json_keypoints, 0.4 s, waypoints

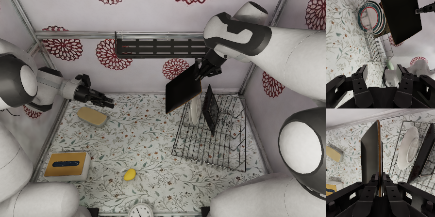R 496 -214 369, 12 39 -91, -3 -92 -39, 5. L 454 187 243, -19 -94 -30, -34 -23 91, 53. Camera -130 -54 903, 64 0 -77, -1 -100 0
{"right": {"points": [481.1, -260.9, 478.4, 496.3, -203.1, 373.6, 495.5, -225.7, 363.9]}, "left": {"points": [476.3, 298.8, 279.3, 441.7, 178.2, 276.8, 466.6, 194.8, 209.7]}}

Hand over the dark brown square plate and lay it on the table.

{"right": {"points": [493.7, -225.1, 433.0, 506.0, -149.5, 340.1, 506.4, -166.3, 328.7]}, "left": {"points": [482.7, 288.2, 250.9, 464.0, 165.7, 264.5, 477.7, 175.0, 199.0]}}
